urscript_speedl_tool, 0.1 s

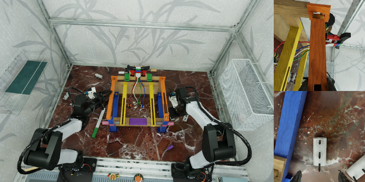R 236 895 450, -8 97 25, 96 1 27, 49. L -148 769 515, 71 10 70, 0 -99 15, 25. Camera 967, 0 82 57, 100 0 0

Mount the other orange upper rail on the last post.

speedl(in_tool([0.000, 0.000, 0.000, 0.00, 0.00, 0.00]), a=5) # right
rq_move(115) # right
speedl(in_tool([0.015, 0.002, 0.000, 0.00, 0.00, 0.00]), a=5) # left
rq_move(255) # left
